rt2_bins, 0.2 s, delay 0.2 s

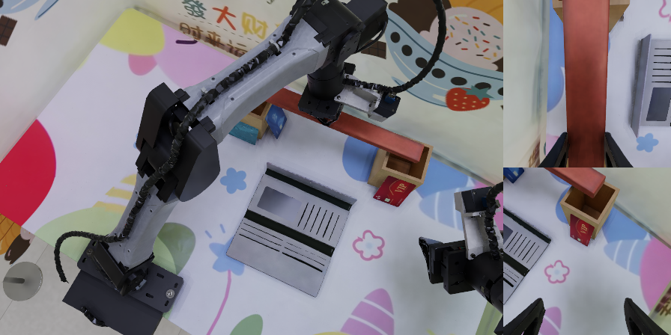R 272 -237 172, 47 32 -82, 58 -81 1, 76. L 408 16 149, 3 -23 -97, -100 -4 -2, 35. Camera 55 1 811, 28 14 -95, 44 -90 0

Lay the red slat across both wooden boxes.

0 128 128 128 128 128 128 46 128 128 123 129 128 129 195
